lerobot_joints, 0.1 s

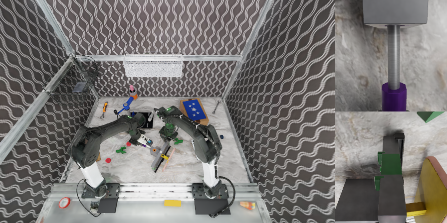R joints 37 114 95 -78 -14 66, 254 -59 111, -24 13 -96, -49 -87 0, 18. L joints -30 105 71 -54 15 89, 266 104 57, -11 -22 -97, -87 48 -1, 16. Camera -105 -61 883, 62 0 -79, 0 -100 1
{"right_j1.pos": 37.2, "right_j2.pos": 113.6, "right_j3.pos": 94.8, "right_j4.pos": -77.6, "right_j5.pos": -14.4, "right_j6.pos": 65.5, "right_grip.pos": 19, "left_j1.pos": -30.0, "left_j2.pos": 104.9, "left_j3.pos": 70.7, "left_j4.pos": -54.2, "left_j5.pos": 14.7, "left_j6.pos": 89.4, "left_grip.pos": 18}

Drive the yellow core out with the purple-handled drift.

{"right_j1.pos": 37.3, "right_j2.pos": 114.3, "right_j3.pos": 95.2, "right_j4.pos": -78.3, "right_j5.pos": -14.2, "right_j6.pos": 64.4, "right_grip.pos": 4, "left_j1.pos": -27.5, "left_j2.pos": 103.8, "left_j3.pos": 70.4, "left_j4.pos": -54.9, "left_j5.pos": 12.0, "left_j6.pos": 92.0, "left_grip.pos": 2}
